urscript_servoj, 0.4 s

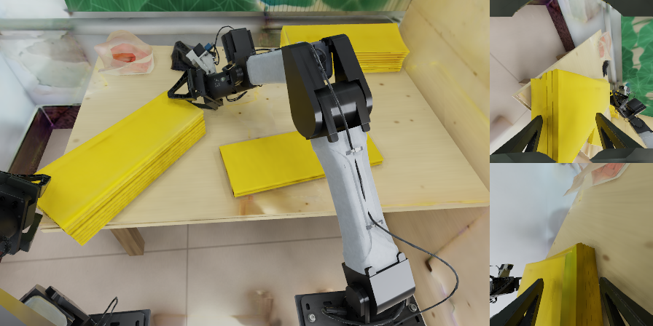R joints 18 142 106 -12 -56 15, 504 79 70, 10 90 -41, 49 -41 -77, 79. L joints 51 53 19 -22 44 -27, 222 316 94, 80 -13 -59, 51 -39 77, 78. Camera -81 1 569, 60 -9 -80, -10 -99 5
servoj([0.3142, 2.4806, 1.8543, -0.2101, -0.9780, 0.2678]) # right
rq_move(37) # right
servoj([0.8905, 0.9200, 0.3347, -0.3836, 0.7731, -0.4688]) # left
rq_move(39) # left

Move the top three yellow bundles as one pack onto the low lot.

servoj([0.3206, 2.4733, 1.8300, -0.2004, -0.9674, 0.2840]) # right
rq_move(39) # right
servoj([0.8841, 0.9200, 0.3347, -0.3836, 0.7611, -0.4725]) # left
rq_move(38) # left
